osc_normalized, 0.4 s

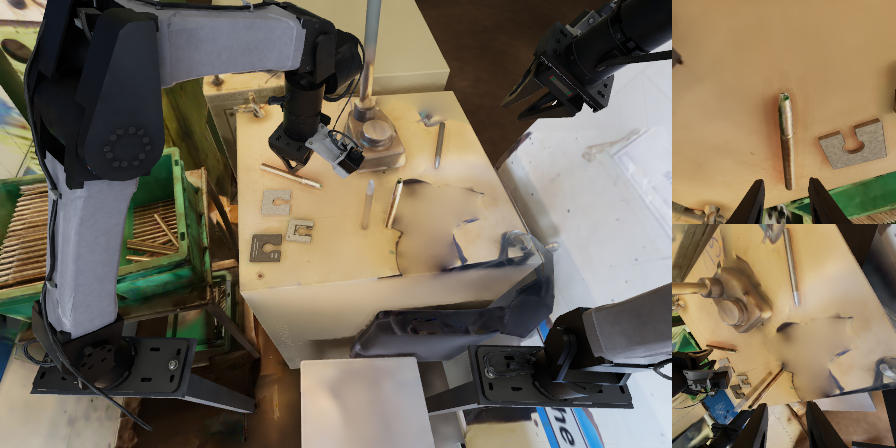R 320 -255 219, 26 36 -90, -38 -82 -44, 29. L 353 73 59, 9 15 -98, -91 42 -2, 34. Camera -77 -5 535, 53 1 -85, 2 -100 1

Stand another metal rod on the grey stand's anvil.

[0.000, 0.000, 0.000, 0.000, 0.000, 0.000, 0.36, 0.000, -0.001, -0.017, -0.002, 0.010, -0.001, 0.24]
